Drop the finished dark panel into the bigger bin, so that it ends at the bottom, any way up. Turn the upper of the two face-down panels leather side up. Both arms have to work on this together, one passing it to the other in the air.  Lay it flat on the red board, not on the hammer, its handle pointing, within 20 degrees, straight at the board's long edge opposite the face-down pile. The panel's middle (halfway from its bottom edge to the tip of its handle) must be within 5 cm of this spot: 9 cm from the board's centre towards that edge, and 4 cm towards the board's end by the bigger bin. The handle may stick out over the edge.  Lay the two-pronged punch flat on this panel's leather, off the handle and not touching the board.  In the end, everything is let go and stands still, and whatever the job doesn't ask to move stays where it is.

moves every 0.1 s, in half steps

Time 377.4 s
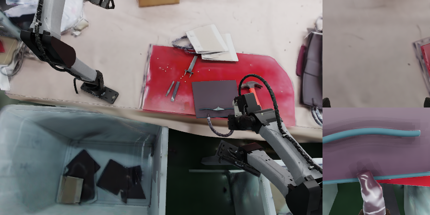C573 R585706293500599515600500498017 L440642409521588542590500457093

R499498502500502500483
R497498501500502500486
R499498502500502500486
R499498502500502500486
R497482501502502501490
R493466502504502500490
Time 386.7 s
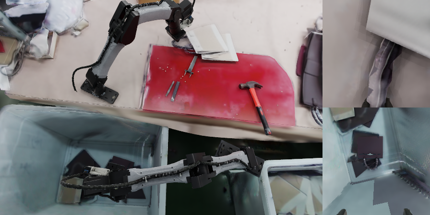C573 R446703238462592511526499597055 L524712419518597515563501422015

L501498498500500500487
L500498500500500500487
L500498500500500500487
R513490516500502504500 L500482500501500498490
R526480532503504510500 L500464500504500495490
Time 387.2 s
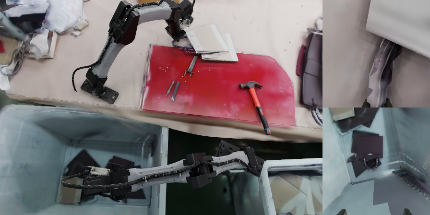C573 R448706238464593511526498597055 L524712419518597515563501422014

R557454563505508521500 L503426497508500486490
R561406590504510538500 L504386495511500476490
R557372612507512554500 L515364478505500459490
R544360618508512563500 L534348468499500442490
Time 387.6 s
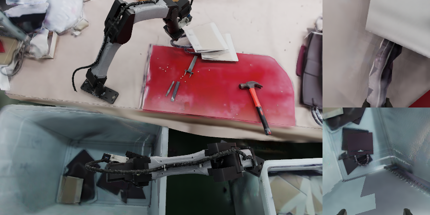C573 R464700252458590516532498595055 L522705415522596515562498422014

R548376613508512561496 L551362458491502430490
R557396608511510554500 L560384455483502423490
R566406607511508549495 L562406451477502422490
R569406608513508550500 L564414450475502422490
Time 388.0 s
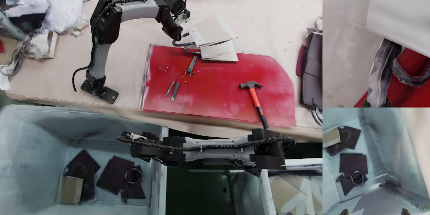C573 R477686271441577524540502592051 L525697406547588505559473424014

R575408611513508550500 L569404450474502419490
R575410606513506550500 L573390451477504416490
R578418603511504549500 L575380452478504412490
R579424601512502547500 L575374452479504410490
